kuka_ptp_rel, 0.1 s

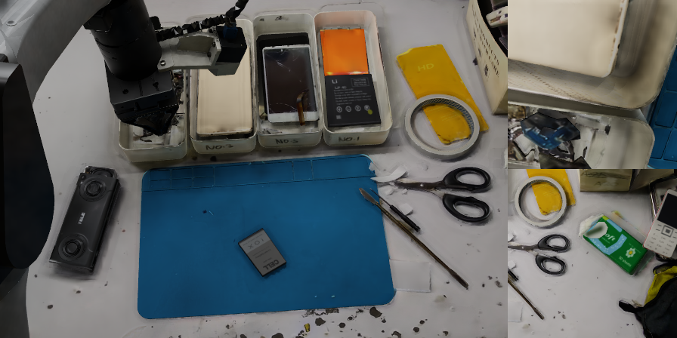R joints -14 76 99 -84 -7 -12, 272 -277 322, 48 0 -87, 0 -100 0, 93. L joints -9 124 105 -70 4 67, 415 150 84, 1 -6 -100, -97 -24 0, 58. Camera -4 5 704, 48 4 -88, 1 -100 -4

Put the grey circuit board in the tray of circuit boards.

R: GRIP(93.2)
L: PTP_REL {A1 0.09, A2 0.58, A3 0.94, A4 -0.37, A5 0.00, A6 -0.02}
L: GRIP(46.5)
